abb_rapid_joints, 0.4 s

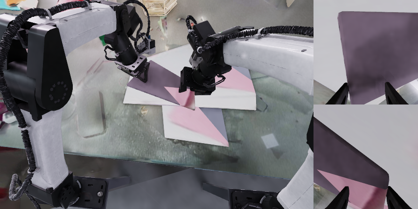R joints 27 117 81 -47 -14 28, 339 -59 31, -1 26 -96, 0 -96 -26, 54. L joints -16 132 104 -67 17 19, 390 120 28, -16 -25 -95, -53 -79 30, 54. Camera 71 9 556, 37 7 -93, 7 -100 -5
T_ROB_R: MoveAbsJ [27.4,117.5,81.3,-47.1,-13.6,28.4], vmax, fine, tool0;
T_ROB_R: g_MoveTo 54.4;
T_ROB_L: MoveAbsJ [-15.5,131.9,103.5,-67.1,16.6,18.7], vmax, fine, tool0;
T_ROB_L: g_MoveTo 54.0;

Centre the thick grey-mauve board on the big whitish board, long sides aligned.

T_ROB_R: MoveAbsJ [27.6,115.4,84.8,-50.3,-15.1,28.3], vmax, fine, tool0;
T_ROB_R: g_MoveTo 55.2;
T_ROB_L: MoveAbsJ [-17.0,130.0,107.1,-71.1,17.2,17.9], vmax, fine, tool0;
T_ROB_L: g_MoveTo 55.1;
